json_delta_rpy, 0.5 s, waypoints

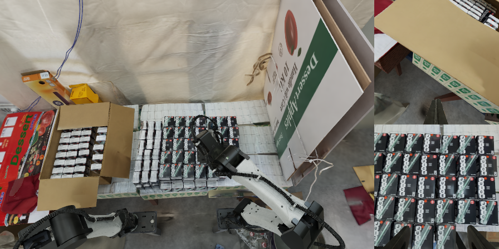R 240 -102 192, 57 0 -82, 0 -100 0, 67. L 14 473 37, 78 29 -55, 51 -81 30, 0. Camera -81 3 967, 49 -2 -87, -4 -100 0

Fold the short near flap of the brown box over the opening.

{"right": {"rotation": {"roll": 0.1, "pitch": 0.1, "yaw": 0.1}}, "left": {"position": {"x": 7.2, "y": 0.9, "z": -19.1}, "rotation": {"roll": -0.4, "pitch": -8.6, "yaw": 2.3}}}
